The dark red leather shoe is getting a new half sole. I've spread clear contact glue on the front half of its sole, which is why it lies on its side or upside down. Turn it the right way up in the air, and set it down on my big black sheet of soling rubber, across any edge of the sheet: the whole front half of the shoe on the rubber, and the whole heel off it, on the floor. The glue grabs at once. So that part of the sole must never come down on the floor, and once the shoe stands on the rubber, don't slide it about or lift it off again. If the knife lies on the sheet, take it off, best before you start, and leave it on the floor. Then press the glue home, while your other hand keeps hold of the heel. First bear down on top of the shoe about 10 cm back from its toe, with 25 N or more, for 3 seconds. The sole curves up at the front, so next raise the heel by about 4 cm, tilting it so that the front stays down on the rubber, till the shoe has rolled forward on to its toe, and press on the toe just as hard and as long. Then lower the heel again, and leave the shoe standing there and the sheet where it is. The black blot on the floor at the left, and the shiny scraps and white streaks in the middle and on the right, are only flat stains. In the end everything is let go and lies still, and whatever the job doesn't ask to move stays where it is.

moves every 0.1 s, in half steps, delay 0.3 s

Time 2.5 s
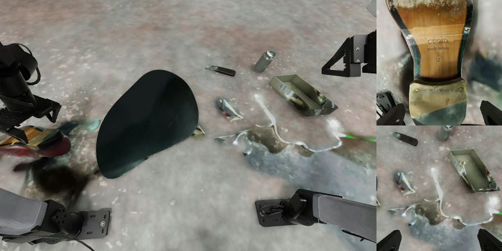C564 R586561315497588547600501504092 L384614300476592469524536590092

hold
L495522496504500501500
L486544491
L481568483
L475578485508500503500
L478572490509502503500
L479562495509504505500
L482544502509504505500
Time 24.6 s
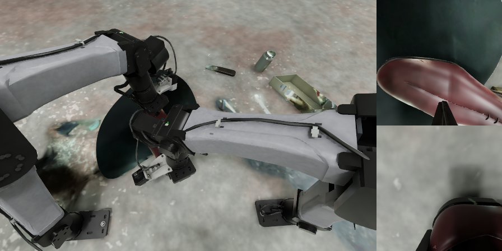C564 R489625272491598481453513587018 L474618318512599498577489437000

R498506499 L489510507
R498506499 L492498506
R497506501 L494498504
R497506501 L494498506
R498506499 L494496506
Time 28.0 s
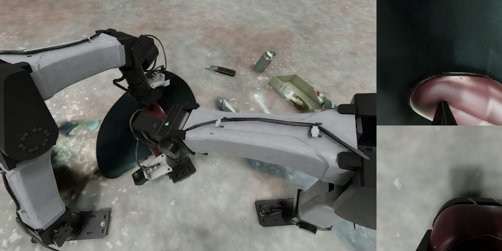C564 R489625272491598480453514587018 L467625328512599495578487439000

R509466503478494484490 L466612446470502519500
R507464504479494482490 L465616441469502521500
R508462507479492482490 L462616438469502521500
R506464506480492485490 L461618436469502523500
R506468508483490488490 L460618433467502522500
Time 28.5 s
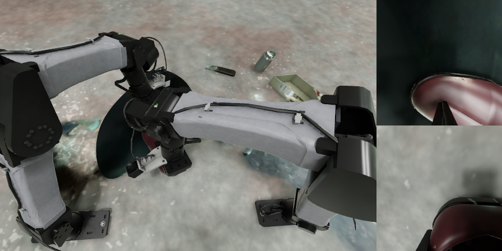C564 R488620273496595470457526586018 L467628329513599494578486439000

R506476508486490491490 L457620428464504526500
R505480510491490495490 L455622423461504527500
R506486508492490497490 L447634410455504531500
R506488506494490500490 L438646396450504536500
R506490506496492501490 L427660373441506541500
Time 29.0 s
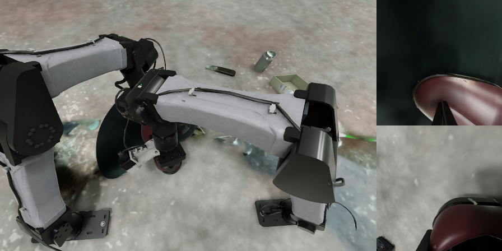C564 R486615274502592461459536584018 L466629330514599494578486439000

R506490508496492501490 L414678350431506548500
R504490508496492501490 L403694327422508554500
R504490508496492501490 L394710305412508559500
R504490508497492503490 L394710305414508559500
R504492508499492504490 L394710305417508558500
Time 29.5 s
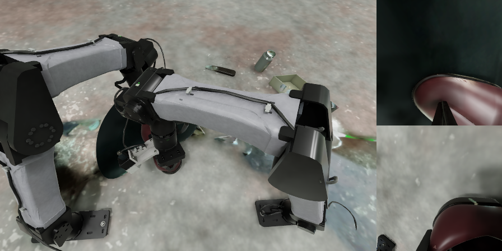C564 R486614274503592460459537583018 L466629330514599494578485439000

R502492507499494504490 L393710307419508557500
R500492506501494504490 L393710307420508555500
R498494506501496504490 L393710307420508555500
R496496505 L394710305420508555500
R494496504 L394710305420508555500
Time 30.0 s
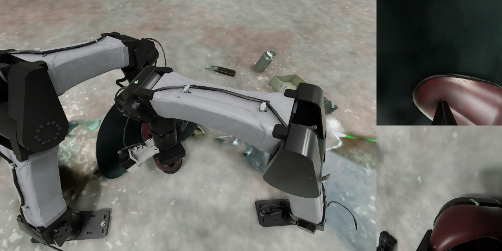C564 R487614275506591458458540582018 L466629330513599491578484439000

R495496502 L391710306420508555500
R495496502 L391710306422508555500
R495496502 L392710304422508555500
R495496502 L392710304422508555500
R495496502 L392710304422508555500
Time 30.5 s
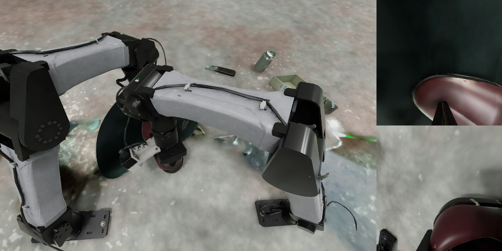C564 R487614275506590458457541581018 L467629330513599491578484439000

R495496502 L392710304422508555500
R495496502 L392710304422508555500
R495496502 L392710304422508555500
R495496502 L392710304422508555500
R495496502 L391710306422508555500
R496496501 L392710304422508555500
R496496501 L392710304422508555500
R496496501 L392710304422508555500
R495496502 L392710304422508555500
R495496502 L392710304422508555500
R496496501 L391710306422508555500
R496496501 L392710304422508555500
R496496501 L394710305422508555500
R496496501 L392710304422508555500
R496498501 L392710304422508555500
R496498501 L392710304422508555500
R496498501 L392710304422508555500
R496496501 L392710304422508555500
R496498501 L416678346438506544500
R496498501 L438648390457504532500
R496496501 L455612423473502522500
R496496501 L473576457484502516500
R496498501 L484552473492500510500
R496498501 L495540490498500506500
R496496501 L495530496501500504500
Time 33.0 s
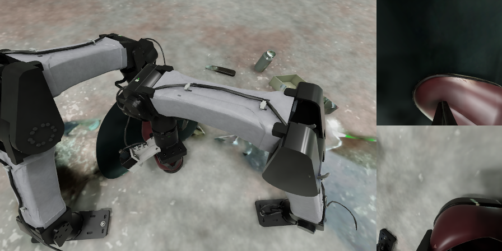C564 R487614275506590458457541581018 L466629330514599494578485439000

R496498501 L494524498502500505500
R496498501 L494524498
R496498501 L494524498
R496498501 L494526498
R496498501 L494526498
R496498501 L495526496
R496498501 L495526496
R496498501 L495526496
R496498501 L495526496
R496498501 L495524496
R496498501 L495524496
R496498501 L495526496
R496498501 L494526498
R496498501 L494526498
R496498501 L491536484495500509500
R496498501 L485546469489500513500
R493504502505500504490 L481558462486500516500
R489510502508502507490 L477568456481500519500
R489520502513502513490 L478566454481500517500
R489530501517502519490 L480564455481500517500
R490538499523504520490 L481556456483500518500
R487540500524504521490 L483552458483500518500
